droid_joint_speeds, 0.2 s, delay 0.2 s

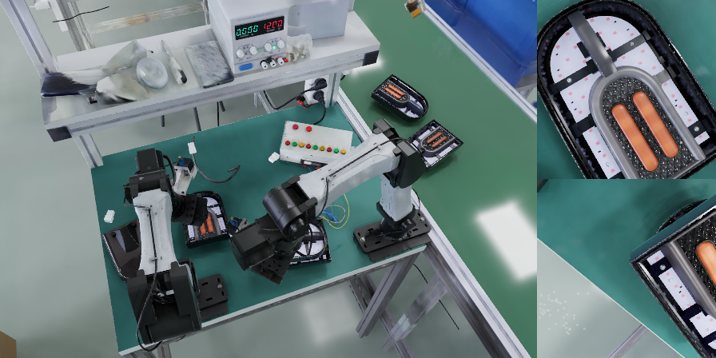R joints 101 107 99 -82 9 57, -39 66 159, 16 3 -99, 69 -72 8, 79. L joints -5 50 41 -65 19 25, 163 212 119, 25 -34 -91, -56 -81 15, 78. Camera -425 224 1031, 55 -20 -81, -34 -94 0

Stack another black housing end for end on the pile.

[-0.34, 0.23, 0.24, 0.03, 0.04, 0.12, 0.16, 0.37, 0.22, 0.08, 0.02, -0.14, -0.06, 0.17]
